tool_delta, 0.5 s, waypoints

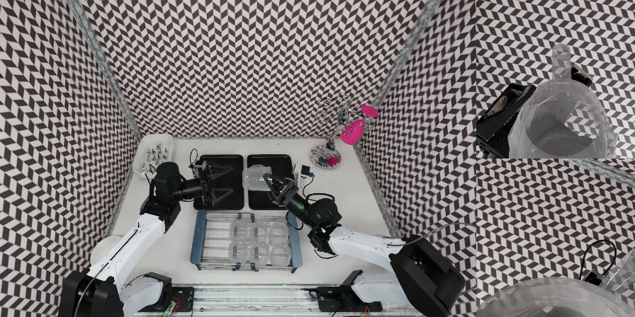R 83 586 393, -76 -29 59, -1 90 44, 74. L -33 591 392, 95 8 30, 0 -97 24, 91. Camera 887, 0 78 63, 100 0 0

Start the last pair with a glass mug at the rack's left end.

R499501500499500500458 L491506538499501499501
